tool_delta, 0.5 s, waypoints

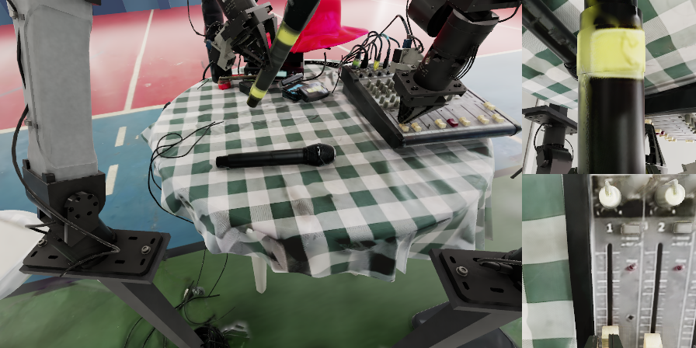R 280 261 434, -5 97 26, 100 2 10, 7. L 12 157 486, 51 82 -26, 44 1 90, 35. Camera 338, -3 68 73, 100 5 0

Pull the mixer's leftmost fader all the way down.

R489522447498492499499 L500500500500500500465
